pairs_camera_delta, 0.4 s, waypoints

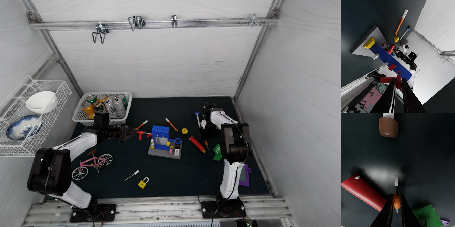R 215 163 976, -2 66 75, 99 -9 10, 12. L -182 99 857, 91 2 42, 10 -98 -17, 12. Camera 879, -1 -65 -76

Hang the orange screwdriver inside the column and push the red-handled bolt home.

R: position x=-59 y=-39 z=-91 rotation rx=+16.7 ry=+7.7 rz=+4.8 grip=-5 | L: position x=+0 y=+0 z=+0 rotation rx=+0.1 ry=-0.1 rz=-0.1 grip=-5
